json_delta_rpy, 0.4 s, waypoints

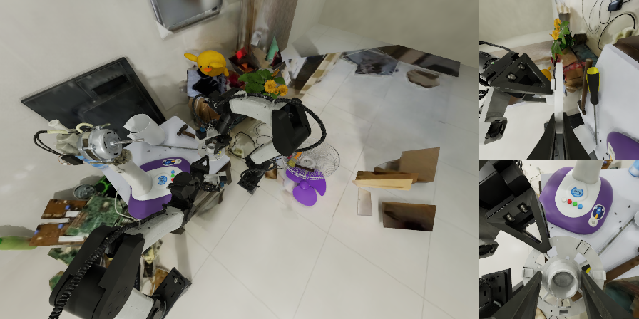R 199 -234 145, 18 61 -77, 97 -23 4, 56. L 185 -179 136, 37 -91 -16, 11 22 -97, 9. Camera -120 0 700, 29 -40 -87, -81 -58 0

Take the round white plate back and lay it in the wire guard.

{"right": {"position": {"x": 2.2, "y": -2.2, "z": -0.1}, "rotation": {"roll": -0.9, "pitch": -0.7, "yaw": -1.4}, "grip": 0.61}, "left": {"position": {"x": -0.5, "y": 0.5, "z": 0.3}, "rotation": {"roll": 0.1, "pitch": 0.0, "yaw": 0.3}, "grip": 0.00}}
